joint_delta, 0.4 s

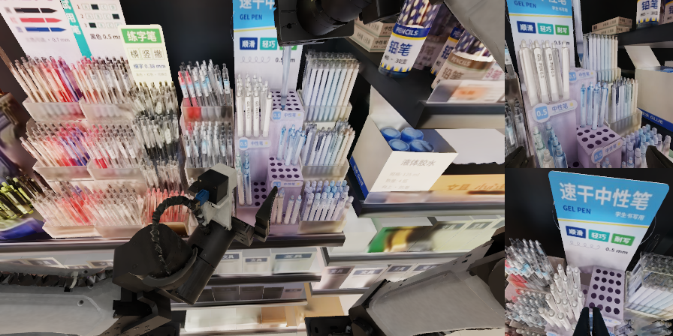R joints 34 80 114 -61 20 9, 326 -81 453, 88 18 -44, 21 -98 3, 5. L joints -73 60 10 65 -40 11, 189 -12 249, 83 -52 20, -53 -85 -2, 93. Camera -84 -1 544, 72 -5 -69, -4 -100 2

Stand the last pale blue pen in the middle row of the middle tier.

R528356226668551513495
